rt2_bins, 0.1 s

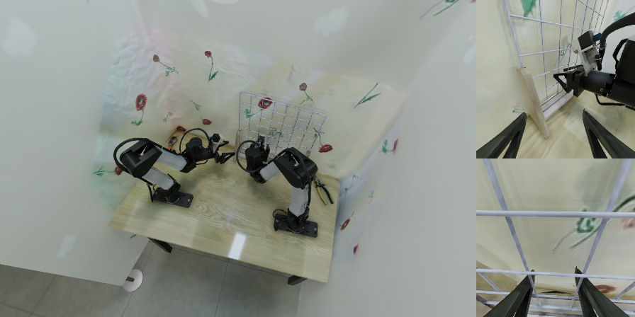R 347 -81 140, 99 -11 -13, -11 -99 -1, 55. L 263 75 161, 58 -80 -12, -81 -59 3, 78. Camera -369 -120 989, 57 13 -81, 23 -97 0

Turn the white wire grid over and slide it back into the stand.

0 128 128 126 128 128 128 214 128 128 128 128 128 128 37
